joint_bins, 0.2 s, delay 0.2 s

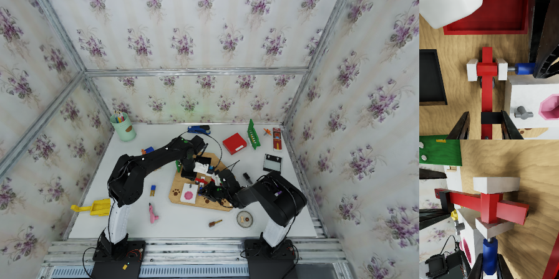R joints 35 99 27 33 -33 63, 239 -24 44, 21 81 -54, -9 -53 -84, 14. L joints -40 122 99 -64 7 59, 311 18 76, -3 -12 -99, -99 15 1, 34. Camera -127 -60 887, 64 -1 -77, -1 -100 0

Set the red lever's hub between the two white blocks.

126 129 131 125 127 126 29 128 128 128 128 128 128 100
